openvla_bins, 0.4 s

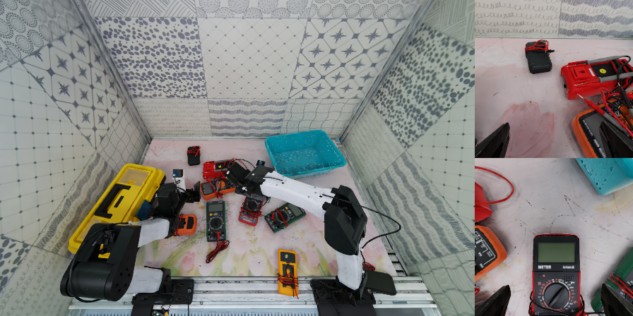R 75 136 782, 16 20 97, 94 25 -21, 92. L -217 113 810, 10 -44 89, 100 3 -9, 93. Camera 802, 1 -63 -78

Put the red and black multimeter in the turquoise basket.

129 145 149 128 128 128 255 128 128 128 128 128 128 255
